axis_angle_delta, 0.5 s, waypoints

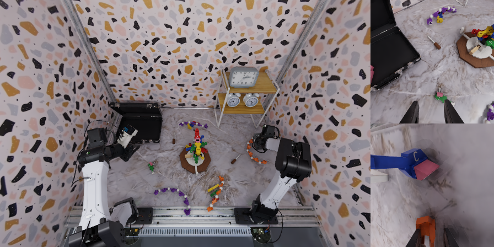R 438 -437 22, 60 -19 -78, -80 -11 -59, 23. L 257 287 239, 62 -46 -64, -60 -80 0, 31. Camera -129 62 879, 64 -2 -77, 0 -100 2

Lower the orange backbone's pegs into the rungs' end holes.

right position: 0.0 0.0 0.0; rotation: -0.27 -0.73 0.62 0.5; gripper: 2.3
left position: 0.0 0.0 0.0; rotation: 0.31 -0.95 0.02 0.1
